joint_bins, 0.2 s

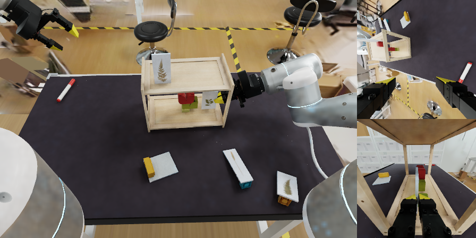R joints -82 59 -45 87 -8 37 -33, 774 -134 87, -7 92 -40, 100 6 -2, 5. L joints 90 78 5 77 52 14 94, 848 397 302, 19 -56 -80, 0 82 -58, 86. Camera 136 27 740, 64 -1 -77, -2 -100 0

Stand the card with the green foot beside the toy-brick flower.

132 126 125 127 128 131 127 0 128 128 128 128 128 128 128 254
